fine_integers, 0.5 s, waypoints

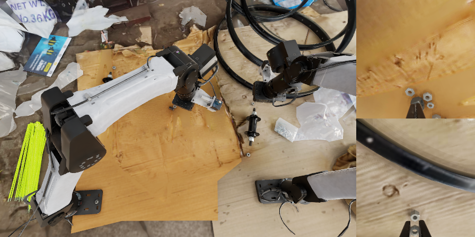R 333 -321 38, 19 -3 -98, -15 -99 0, 11. L 327 -53 50, 13 -19 -97, -86 47 -20, 2. Camera 76 7 547, 35 -2 -94, -5 -100 1
33309,-32129,3780,31007,-2258,2993,1060,32677,-5270,4967,-15726,26777,-3536,207

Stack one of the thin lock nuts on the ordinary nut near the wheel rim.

33299,-32214,3033,30997,-2295,2996,0,32253,-5497,4322,-15812,26738,-3436,204
